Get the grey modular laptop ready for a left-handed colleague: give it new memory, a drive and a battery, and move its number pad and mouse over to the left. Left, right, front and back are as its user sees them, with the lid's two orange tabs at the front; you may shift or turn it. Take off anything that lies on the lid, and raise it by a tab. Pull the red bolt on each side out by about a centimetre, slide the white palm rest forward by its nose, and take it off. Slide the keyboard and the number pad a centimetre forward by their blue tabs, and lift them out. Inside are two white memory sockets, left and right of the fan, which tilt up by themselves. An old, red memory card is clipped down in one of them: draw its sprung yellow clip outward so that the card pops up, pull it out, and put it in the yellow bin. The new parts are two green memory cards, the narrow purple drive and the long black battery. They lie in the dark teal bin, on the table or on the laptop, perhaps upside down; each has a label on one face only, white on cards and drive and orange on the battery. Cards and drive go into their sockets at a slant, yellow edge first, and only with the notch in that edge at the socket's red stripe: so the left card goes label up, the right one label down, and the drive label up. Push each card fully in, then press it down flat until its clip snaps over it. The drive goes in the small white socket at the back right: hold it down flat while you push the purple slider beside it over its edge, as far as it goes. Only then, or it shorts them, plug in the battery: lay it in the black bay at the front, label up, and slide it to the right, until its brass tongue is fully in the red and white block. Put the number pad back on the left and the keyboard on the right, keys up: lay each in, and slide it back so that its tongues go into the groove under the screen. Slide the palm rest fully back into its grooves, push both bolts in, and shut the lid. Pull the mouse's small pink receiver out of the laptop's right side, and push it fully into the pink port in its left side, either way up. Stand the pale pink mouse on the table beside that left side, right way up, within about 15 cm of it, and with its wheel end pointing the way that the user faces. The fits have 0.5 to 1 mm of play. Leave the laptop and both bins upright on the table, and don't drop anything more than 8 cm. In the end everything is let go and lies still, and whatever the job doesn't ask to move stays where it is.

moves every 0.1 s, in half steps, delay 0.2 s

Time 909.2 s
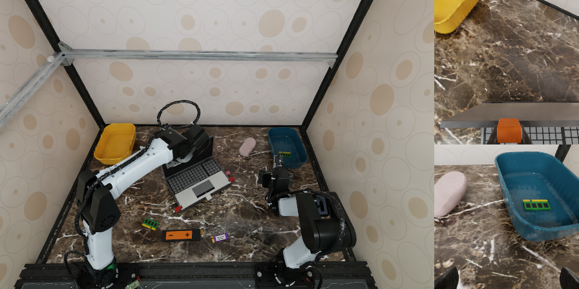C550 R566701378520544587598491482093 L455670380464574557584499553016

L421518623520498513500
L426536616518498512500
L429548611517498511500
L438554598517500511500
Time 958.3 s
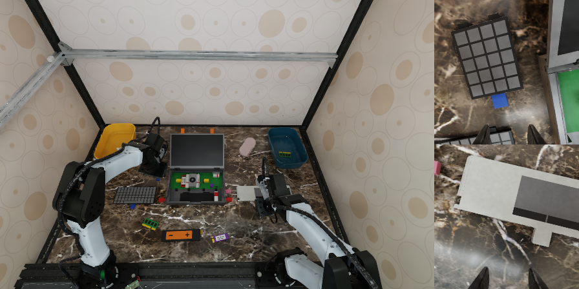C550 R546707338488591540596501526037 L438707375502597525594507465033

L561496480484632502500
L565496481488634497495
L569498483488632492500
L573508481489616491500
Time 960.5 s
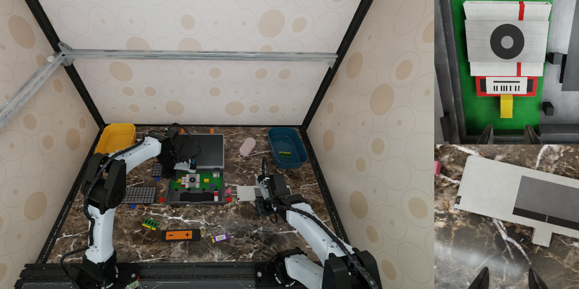C550 R546707338488591540596501526037 L458710372518598501503500400028

L507544497
L506536499
L505526496
L503522495
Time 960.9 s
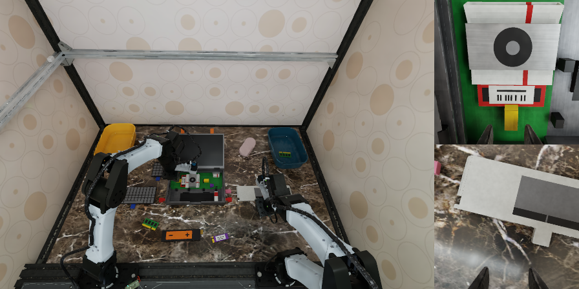C550 R546707338488591540596501526037 L458714372519598502503502400028

L502522494
L502522494
L502520494
L501514496
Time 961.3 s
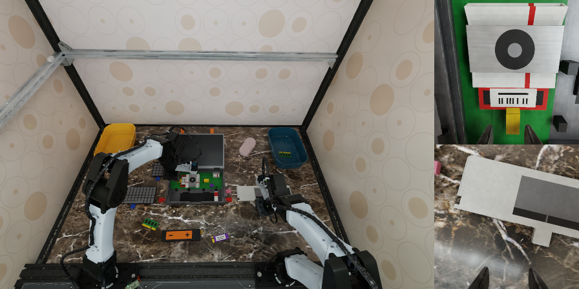C550 R546707338488591540596501526037 L459714373519598502503502400028

L499506497
hold
hold
hold
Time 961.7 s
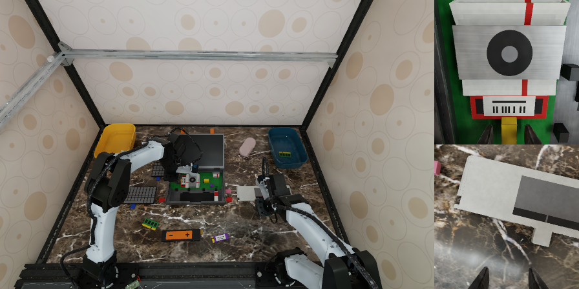C550 R546707338488591540596501526037 L459716372518598501502500400028

hold
L497498501500500500480
L497498501500500500480
L497498501500500500490
hold
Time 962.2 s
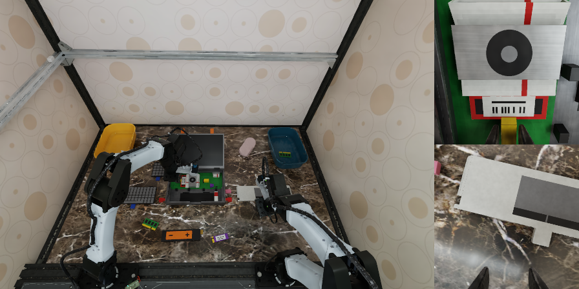C550 R546707338488591540596501526037 L459717372518598501502500400011

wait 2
L500498500500500500505
hold
L493498500
L486498500
L479496498
L475496498
L469496499
L468494498
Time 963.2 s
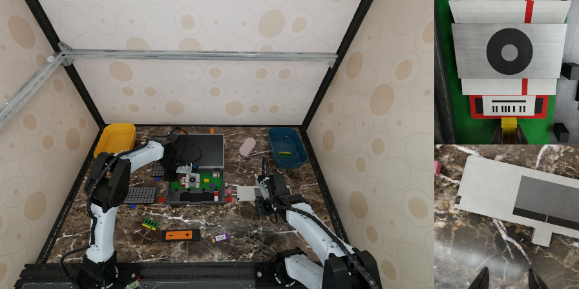C550 R546707338488591540596501526037 L458717372518598501502500400011

L471494497
L472494499
L481496500502502504514
L488496500501500506505
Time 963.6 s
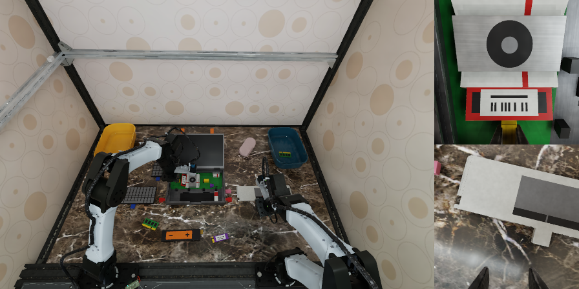C550 R546707338488591540596501526037 L458717372521598501502500400011

L496496502501500506510
L511494505503500502505
L513476506505500503514
L517460507505500503509
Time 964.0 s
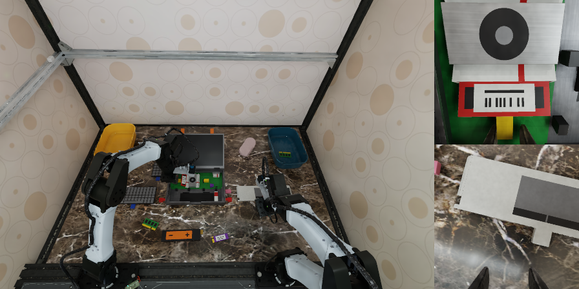C550 R546707338488591540596501526037 L456717371520598499502499400025

L528456509504500508524
L536456511505500511520
L539468509505498515529
L538484504501498520519
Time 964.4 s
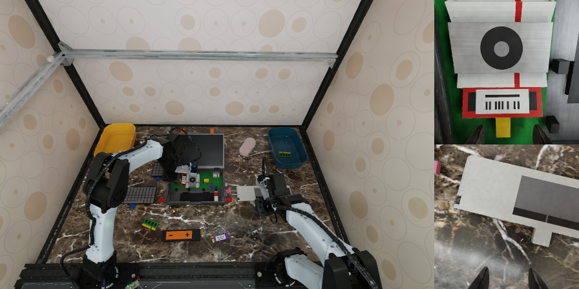C550 R546707338488591540596501526037 L460712372519598501501500400052

L519500500498496518510
L504502501498496513500
L492498502499496509500
L493496507501496506500
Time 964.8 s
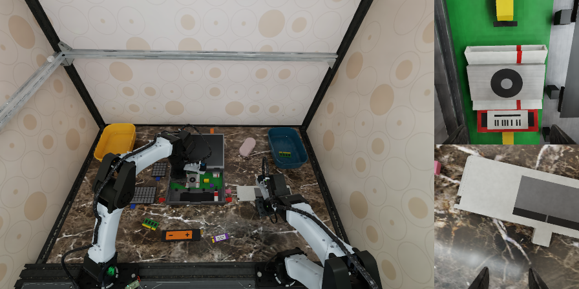C550 R546707338488591540596501526037 L467711371513599500500500400071

L496496509502496504500
L497496512
L498496511
L498498506
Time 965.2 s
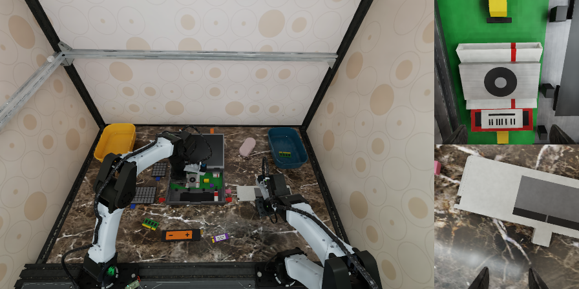C550 R546707338488591540596501526037 L466711371511599500501500400071

hold
hold
hold
hold
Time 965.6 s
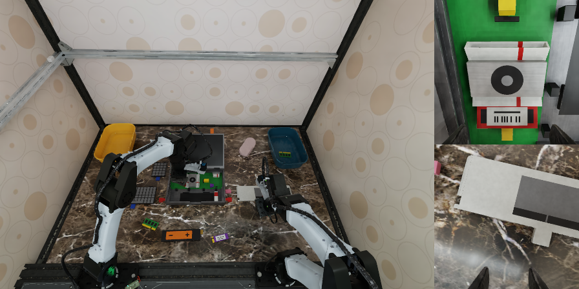C550 R546707338488591540596501526037 L466710372510599501502501400071

hold
L499512502
L499524502
L499530502
L497536501
L495530497
L496522495
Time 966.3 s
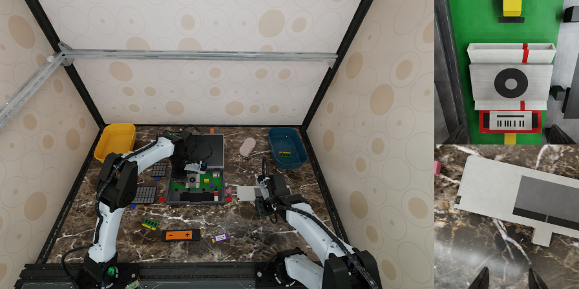C550 R546707338488591540596501526037 L466712373510599502502501400071

L496514495
L497512493
L497510493
L499504497
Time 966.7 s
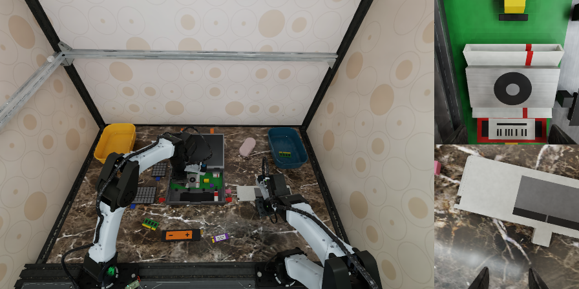C550 R546707338488591540596501526037 L465715372510599501502501400071

hold
hold
hold
hold
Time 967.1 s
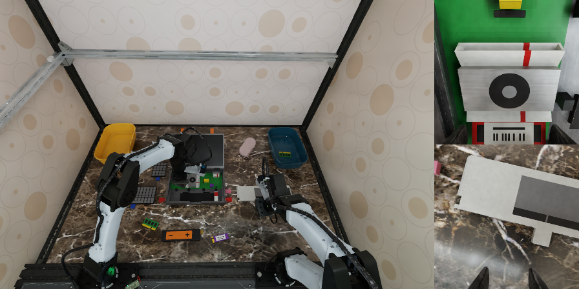C550 R546707338488591540596501526037 L465715372510599501502501400071

L498498499500500500482
L498498499500500500482
L498498499500500500489
L500498500500500500494
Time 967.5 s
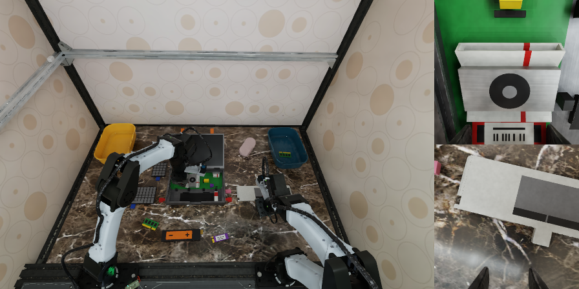C550 R546707338488591540596501526037 L465716372510599501502501400059

L500498500500500500494
L500498500500500500495
L500498500500500500505
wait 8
L491492499499500504500
L481488500501500510500
R457502493498492499500 L476470501501500510500
R414504489497484498500 L470454502502500511500
R370504484494474498500 L453430512503492507500
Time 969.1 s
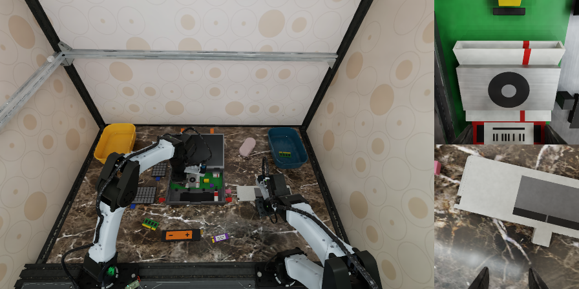C550 R545707338488591540596501527037 L465715372509600501502501400059

R358498490495476497500 L441410524505484503500
R350488502499474497506 L408404552515462495500
R345486506499472497506 L381412572520442492500
R344488505499468497506 L360430582522420488500
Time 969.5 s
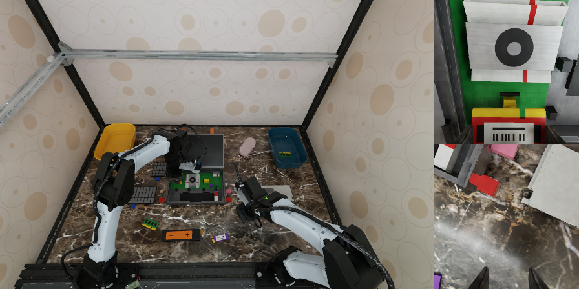C550 R522710331482594528587502549039 L455707375506600501510500401059

R341490501499464497500 L356446587523406484500
R340494495499458494500 L365456593528396480500
R341496491496456492500 L373456598533390476500
R344498486495452489506 L374452604538388475500
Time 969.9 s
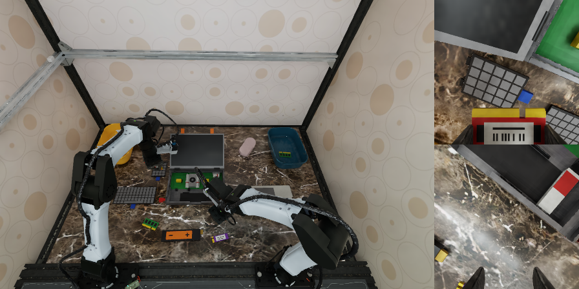C550 R495710330479596520574502567045 L429701386507599511554506416059

R347500478493450488506 L374452608539386473500
R351504471494452487500 L371452616543392475500
R353506468493454486500 L368454624543398475500
R359508467495460485500 L366474623539412478500
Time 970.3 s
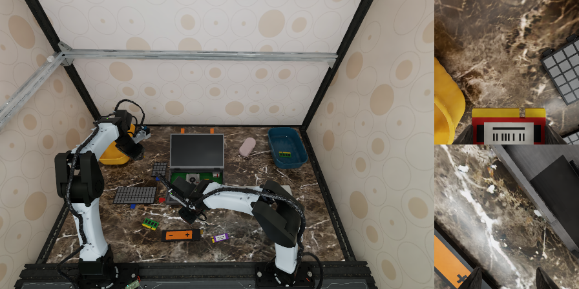C550 R467710328478597513555501583050 L405697398503596528591508460059

R365508469495466485500 L365494617530424479500
R393508470495478485500 L386510600523450484500
R418508472494486487500 L408514585518470490500
R468508476494494487500 L456510552512488493500
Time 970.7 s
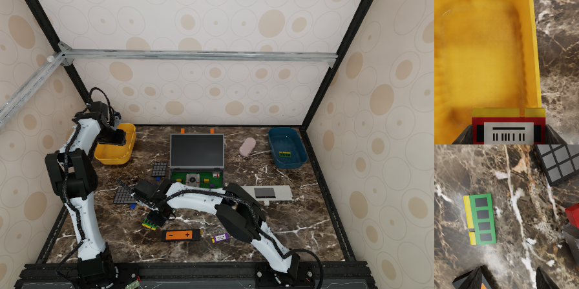C550 R440711326477597509539500592050 L381695415496591542600504502059

R501508484496498488500 L487502530508496496500
R518506488496500488500 L510496518505500496500
R513504492498500492500 L513490520507502497500
R506502494 L512490522508502498500
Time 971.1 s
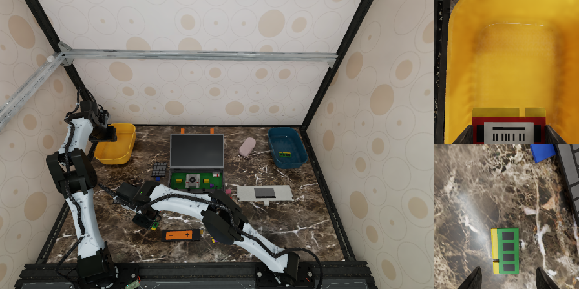C550 R435712323481598507537500593050 L373698418495590542600502509059

R503502495 L512494522508502498500
L510498521508502498500
R499502497 L507498519507502500500
L502496516507500500500
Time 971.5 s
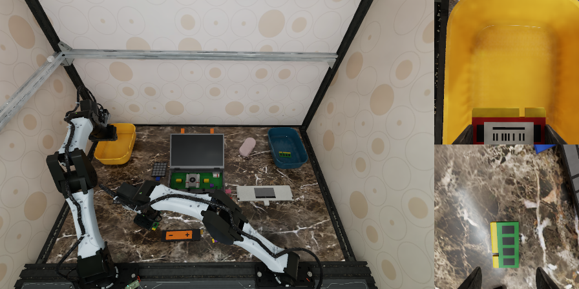C550 R436712323483598506537500593050 L374697419496590543600500509059

L498494511
L497494505
L498496503
hold
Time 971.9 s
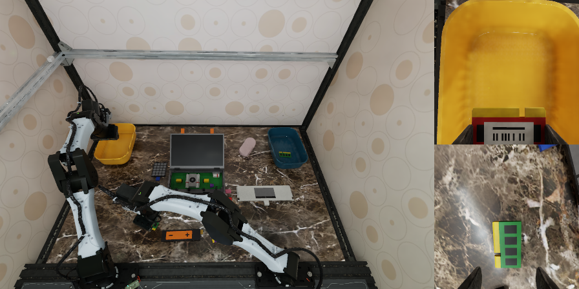C550 R436712322483598506537500593050 L375697421496589546600500508059

hold
hold
L499530497
L499562497
R494522501502500501500 L499592494
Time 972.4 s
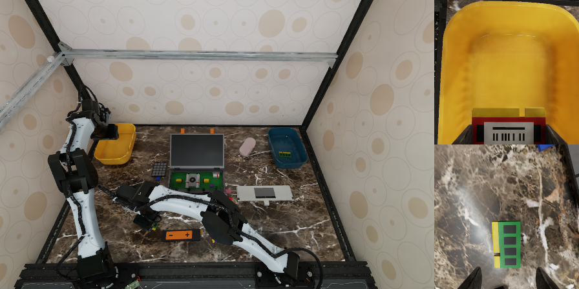C550 R436712323483598507537500593050 L375697422496588547600500509059

R489542502502498504500 L499592494
R487552501 L497564505
R490560501502498501500 L496552509
R493550500 L496544507
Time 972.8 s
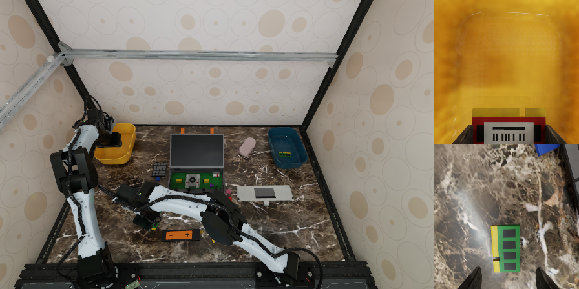C550 R435715323482598507537500593050 L375711420497589545600500509059

R493538500 L497548501
R496524499 L500544493
R498518499 L502536489
R501516498 L500526488
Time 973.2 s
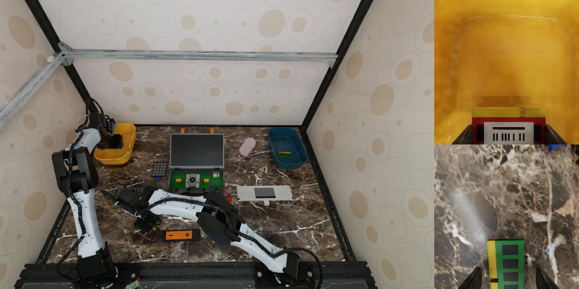C550 R434720323482598508537499593050 L375715422496588548600500509059

R504514498 L500522488
R504514498 L502524487493500500500
R505514496 L503524485493500500500
R504512498 L503522485493500500500
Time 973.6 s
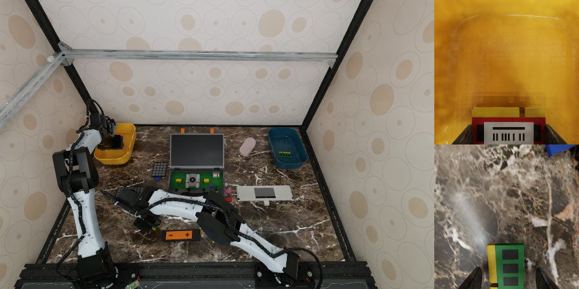C550 R434720323481598508537499593050 L374715423495587549600500509059

R504510498 L500518488
R504510498 L499508494
R504510498
R502510497
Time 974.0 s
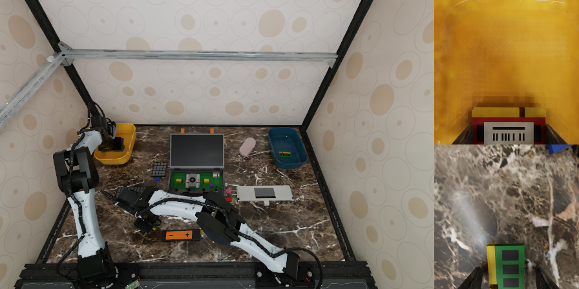C550 R434720323481598508537499593050 L375718421496589546600500508059

R504510498
R504506498 L498500499500500500517
R504502498 L498500499500500500517
R504502498501498498474 L498500499500500500511
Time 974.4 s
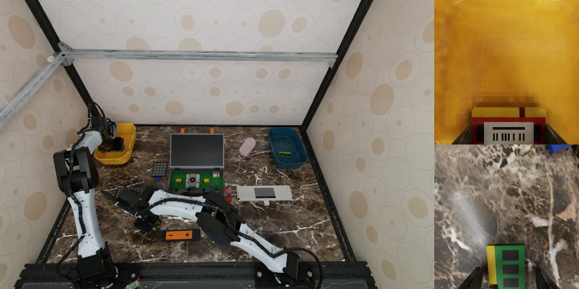C550 R434720323481598508537499593050 L375718421496589546600500508064

R504502498501498498474
R504502501501500498486
R506502502501500498494
R506502502501500498494
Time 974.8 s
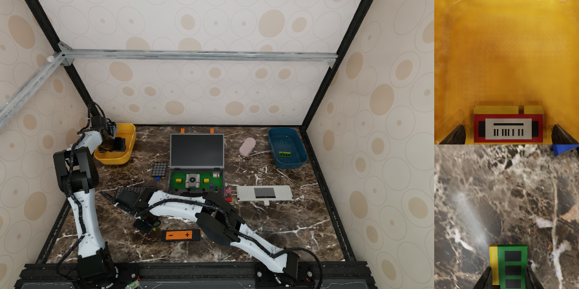C550 R433720323481598508536499593031 L375718421496589546600500508075

R506502502501500498494
R506502502501500498505
R506502502
R506502502
R506502502
R506502502
R506502502
R506502502
R506502502
R506502502 L502476497
R506502502 L502454494
R508476503 L502432489
R511450502 L500406488
R516426505502494504500 L506368480
R518400509503486509500 L510334473508500503500
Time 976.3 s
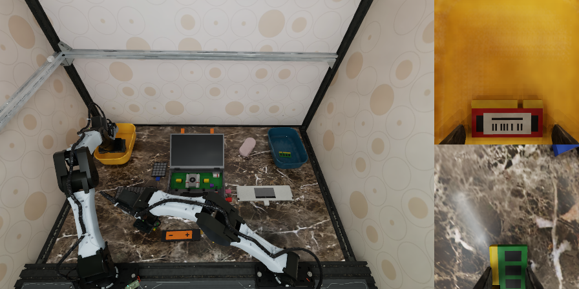C550 R434720323481598508536499593031 L376718418497591542600499508075

R525380528516458537500 L529324459505500496500
R535366542526432558500 L545334446500498488500
R535368559545412577500 L592382422484494463500
R503366576564400595500 L639424402467490440500
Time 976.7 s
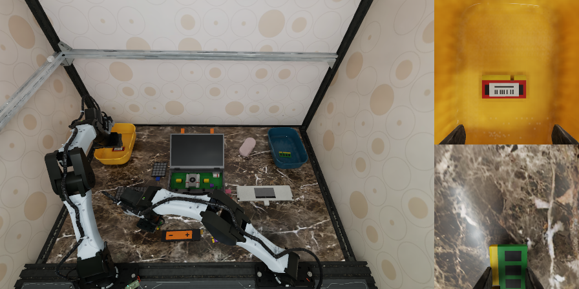C550 R444714322478597507522498598031 L377699414497590543600499509075

R485378574587394598500 L668458383451486425500
R476384566603394594500 L678470368442480417500
R475386563619400588500 L674472356435472417500
R477378561633406585500 L670474346428466417500
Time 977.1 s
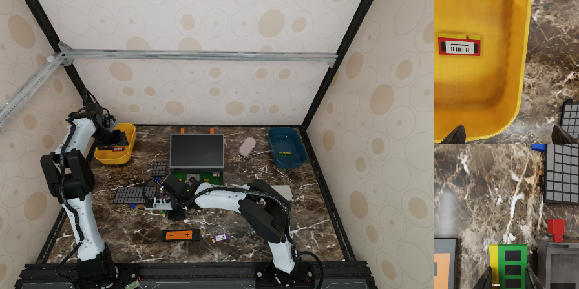C550 R455708333443581513484473595031 L397694400521594526595474516075

R482376560645416578500 L665472343418460417500
R491372561654424575500 L663470344411456420500
R494380553652438567500 L657456345400450422500
R497400544647448556500 L654442345389446425500
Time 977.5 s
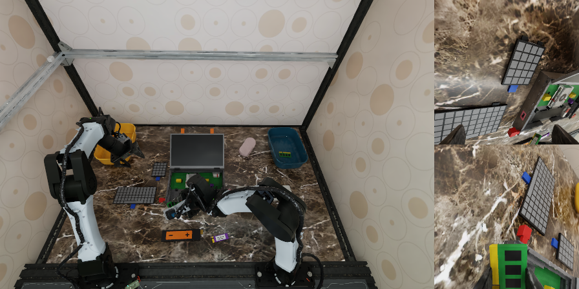C550 R458706340419556520467429563031 L417696381549587502580455539075

R497426527621460546500 L636430369393448434500
R496436517597470538500 L620426390399450443500
R495448508568478531500 L596446427425462461500
R494464501547484524500 L581466453451472473500
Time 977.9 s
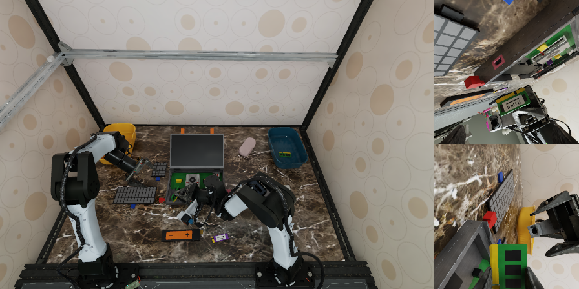C550 R459703348405523522476403502031 L440696357577559476551465579075

R496466499531490518500 L554472480472482481500
R497466501522492514500 L532470495483486486500
R496462502517494514500 L516466501488488490500
R498464503513496513500 L512466496487490491500
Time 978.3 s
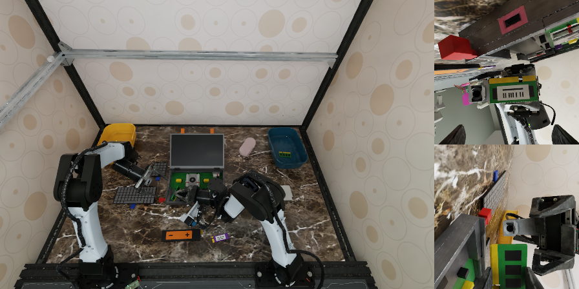C550 R459703348403515521482403486031 L449696351583549473543475587075

R498468503509496511500 L510466492487492491500
R498472503509496508500 L508466491487492491500
R499478502507496507500 L507470490488494492500
R498482503506498506500 L504476491489496495500
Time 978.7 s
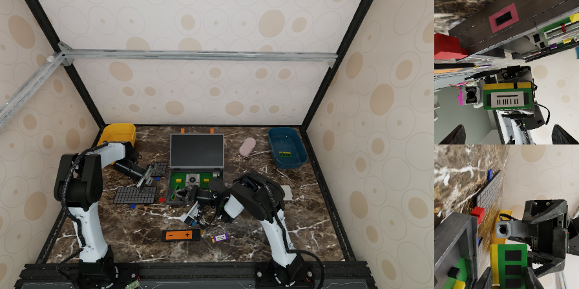C550 R459700348403512520485403483031 L450695352585547475540475588075

R498484503504498505500 L503488492492498497500
R498490503 L502496494
R498494503
R498496503
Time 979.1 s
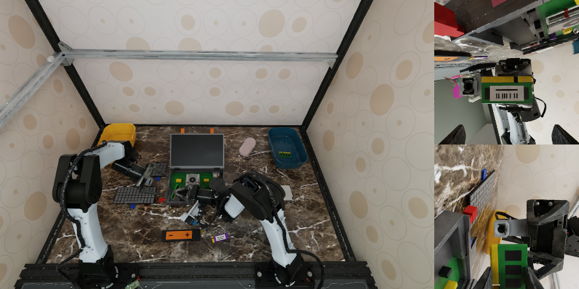C550 R459699348402509519487403481031 L451692351586544475537478590075

R498496503
hold
hold
hold
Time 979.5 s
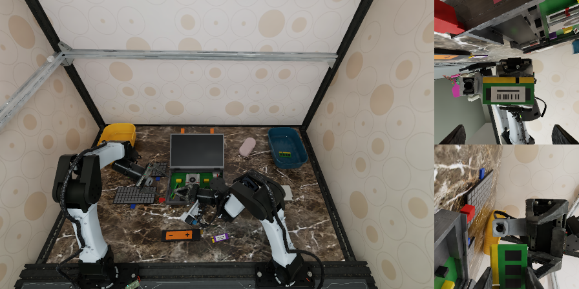C550 R458698348402509519488403480030 L451691351586544475537478590075

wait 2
L511508498
L525516495503500502500
L535522494
L540522498
L534518506504496501500
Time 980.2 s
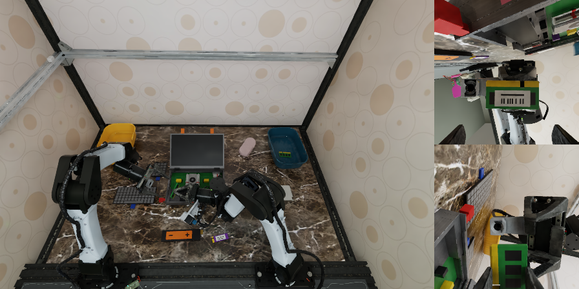C550 R458698348402509519488403480030 L453693349586545474538480590075

L528516509504496501500
L524512511506496499500
L524510511504498498500
L518506509
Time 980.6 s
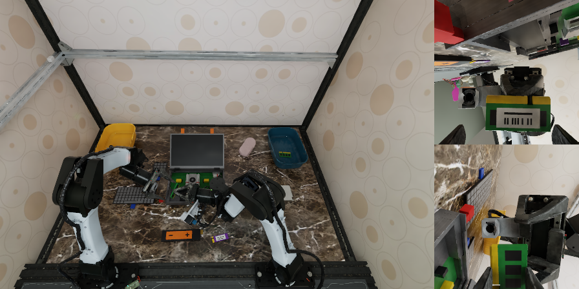C550 R458698348402509519488403480030 L457696348585546474538480590075

L513502509
L507502507
L506500506
L506500506
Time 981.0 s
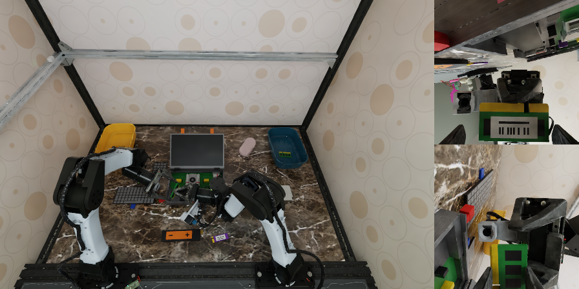C550 R458698348402509519488403480030 L459697348585546475537480591075

L507500504
L507500504
L505500503
hold
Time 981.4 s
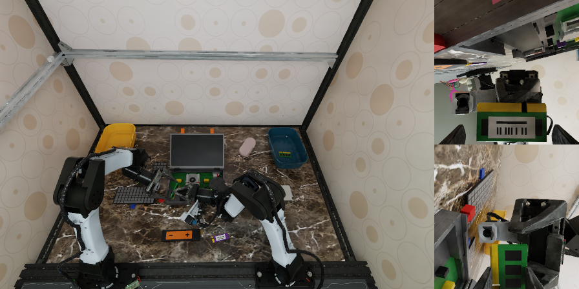C550 R458698348402509519487403481030 L459697348586546476537479590075

hold
hold
hold
L500502500500500500478
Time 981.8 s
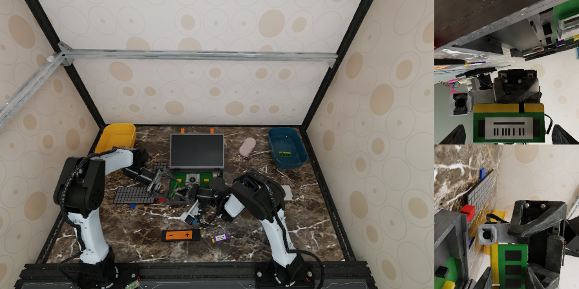C550 R458698348402509519487403481030 L460696349586545476537478590075

L500502500500500500478
L500502500500500500488
L498502499500500500494
L500502500500500500494
